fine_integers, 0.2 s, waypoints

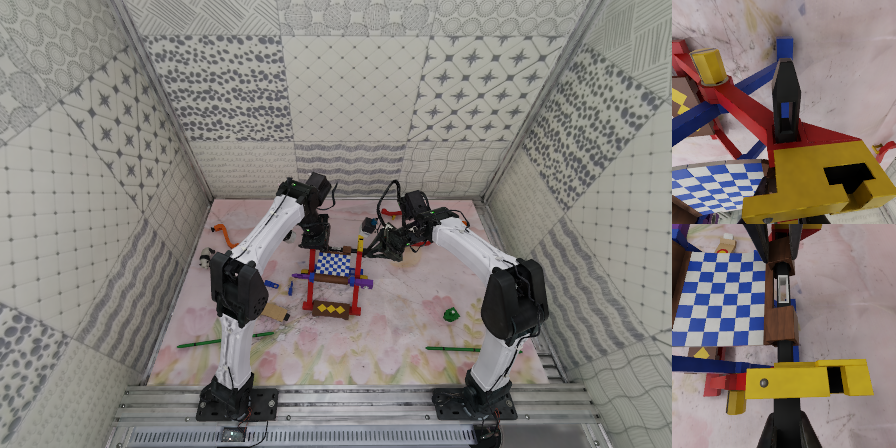R 365 -54 164, 8 70 -71, 99 -11 0, 16. L 378 87 180, 7 -27 -96, 99 -12 11, 20. Camera -118 57 881, 64 -1 -77, 0 -100 0
36550,-5397,16411,-18760,-16788,-7647,1582,37819,8732,18016,21749,18934,-1744,2050

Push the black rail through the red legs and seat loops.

36579,-5395,16394,-18752,-16795,-7654,0,37894,8409,18089,21646,18809,-1883,0
